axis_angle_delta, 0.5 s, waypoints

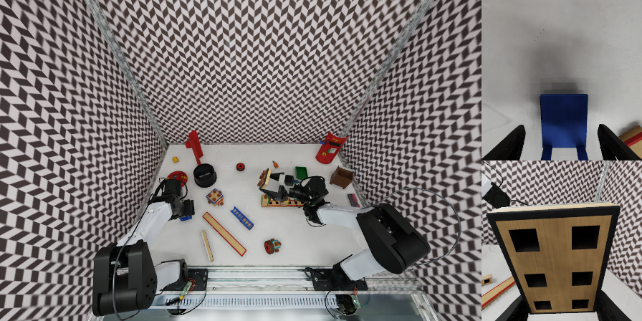R 309 -29 215, 29 96 7, 93 -30 23, 63. L 258 342 46, 27 6 -96, 25 -97 1, 72. Camera -44 66 797, 63 1 -78, 0 -100 -1

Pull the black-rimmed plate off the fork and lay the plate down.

right position: 1.5 4.1 -0.4; rotation: -0.19 0.42 0.89 11.3; gripper: 2.2
left position: 1.6 -3.5 3.2; rotation: -0.38 -0.06 -0.92 15.3; gripper: 7.3
